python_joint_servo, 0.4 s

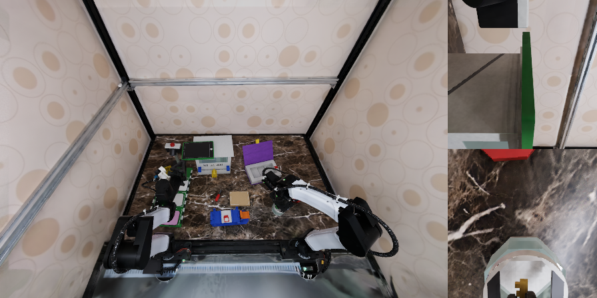R joints 33 80 48 -60 15 97, 193 -233 66, 10 -24 -97, -90 -44 2, 7. L joints -1 73 12 60 12 -90, 349 260 192, 97 -24 0, 0 1 100, 46. Camera -130 60 887, 64 -1 -76, -1 -100 0
right.servo_j([0.575, 1.400, 0.830, -1.054, 0.267, 1.696])
right.gripper.move(0.007)
left.servo_j([-0.016, 1.268, 0.205, 1.053, 0.215, -1.573])
left.gripper.move(0.046)

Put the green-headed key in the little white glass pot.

right.servo_j([0.573, 1.357, 0.796, -1.038, 0.281, 1.698])
right.gripper.move(0.000)
left.gripper.move(0.045)
